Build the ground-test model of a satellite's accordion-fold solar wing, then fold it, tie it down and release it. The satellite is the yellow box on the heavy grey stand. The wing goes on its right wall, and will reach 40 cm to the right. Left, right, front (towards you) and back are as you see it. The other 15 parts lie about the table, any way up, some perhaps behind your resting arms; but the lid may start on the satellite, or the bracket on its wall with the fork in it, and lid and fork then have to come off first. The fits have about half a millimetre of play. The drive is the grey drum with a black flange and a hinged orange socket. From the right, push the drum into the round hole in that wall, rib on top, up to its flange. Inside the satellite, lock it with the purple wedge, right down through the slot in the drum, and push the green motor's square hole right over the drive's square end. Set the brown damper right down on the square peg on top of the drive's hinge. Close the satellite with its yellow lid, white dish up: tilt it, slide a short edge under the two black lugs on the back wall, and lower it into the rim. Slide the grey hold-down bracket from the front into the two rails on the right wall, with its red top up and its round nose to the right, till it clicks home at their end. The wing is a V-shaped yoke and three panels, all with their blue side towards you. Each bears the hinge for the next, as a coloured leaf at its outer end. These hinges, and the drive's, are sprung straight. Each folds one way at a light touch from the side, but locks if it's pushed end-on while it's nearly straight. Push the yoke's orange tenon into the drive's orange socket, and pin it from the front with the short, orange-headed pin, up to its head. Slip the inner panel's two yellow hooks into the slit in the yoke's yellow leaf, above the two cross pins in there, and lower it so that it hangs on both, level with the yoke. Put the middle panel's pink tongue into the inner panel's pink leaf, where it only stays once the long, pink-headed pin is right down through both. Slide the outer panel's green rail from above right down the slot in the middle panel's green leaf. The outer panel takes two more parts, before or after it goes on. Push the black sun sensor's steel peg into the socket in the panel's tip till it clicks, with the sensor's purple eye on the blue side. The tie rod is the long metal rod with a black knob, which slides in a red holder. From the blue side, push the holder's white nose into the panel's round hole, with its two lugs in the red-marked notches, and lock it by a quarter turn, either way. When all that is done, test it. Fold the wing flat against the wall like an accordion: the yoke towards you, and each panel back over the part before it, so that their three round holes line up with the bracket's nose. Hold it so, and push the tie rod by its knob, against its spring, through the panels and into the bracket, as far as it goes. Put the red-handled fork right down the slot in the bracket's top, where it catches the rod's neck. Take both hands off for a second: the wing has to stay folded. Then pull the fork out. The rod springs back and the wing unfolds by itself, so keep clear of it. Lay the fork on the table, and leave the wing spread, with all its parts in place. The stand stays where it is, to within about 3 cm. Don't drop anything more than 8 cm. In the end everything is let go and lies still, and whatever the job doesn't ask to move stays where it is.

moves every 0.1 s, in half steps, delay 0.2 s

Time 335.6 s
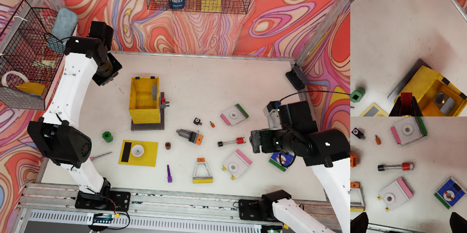C562 R574661316495590544599501510091 L439657376487592538575484564012

L459574485457542522500
L458574484455542520500
L459574481454542519500
L458572476455544516500
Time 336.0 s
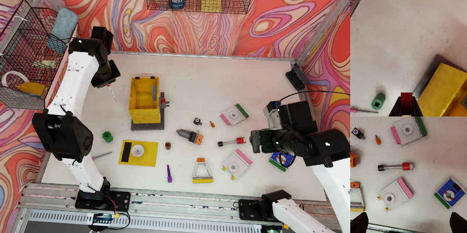C562 R574661316495590544599501510091 L434665376483595527587502549012

L460570472453544514500
L459570471452544513500
L460570470453544510500
L461570467452544508500
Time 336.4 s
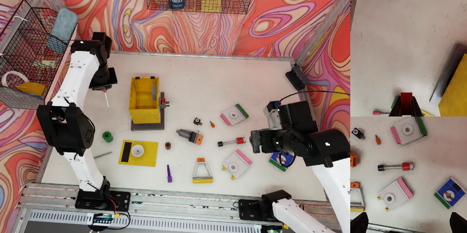C562 R574661316495590544599501510091 L429673374479597515594516530012

L463566463450544507500
L463564460451544504500
L464562457448544501500
L462562456449542498500
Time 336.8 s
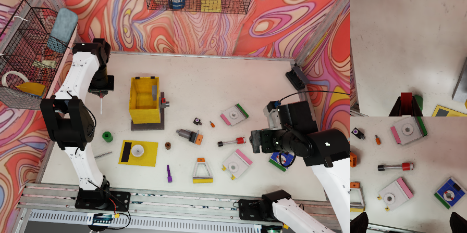C562 R574661316495590544599501510091 L424681372476597503597523507012

L464560454448542496500
L466560453449542495500
L469556451448542494500
L469556448448542491500
